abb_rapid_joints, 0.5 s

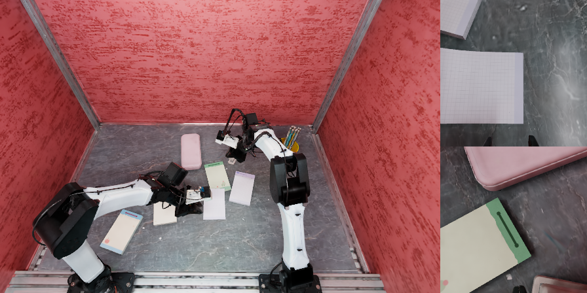R joints 12 131 110 -50 -34 -57, 483 -109 90, 15 57 -81, 97 -26 -1, 0. L joints -38 98 55 -19 30 40, 245 4 71, 0 -64 -77, -100 -5 4, 23. Camera -118 -63 884, 63 -1 -77, 1 -100 2
T_ROB_R: MoveAbsJ [12.4,130.5,109.8,-50.2,-33.5,-57.3], vmax, fine, tool0;
T_ROB_R: g_MoveTo 0.0;
T_ROB_L: MoveAbsJ [-38.4,98.2,55.0,-18.6,29.8,40.5], vmax, fine, tool0;
T_ROB_L: g_MoveTo 22.7;

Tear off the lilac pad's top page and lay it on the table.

T_ROB_R: MoveAbsJ [13.2,132.1,111.5,-51.5,-31.2,-56.1], vmax, fine, tool0;
T_ROB_L: MoveAbsJ [-39.2,96.4,53.5,-16.8,30.1,40.4], vmax, fine, tool0;
T_ROB_L: g_MoveTo 24.0;
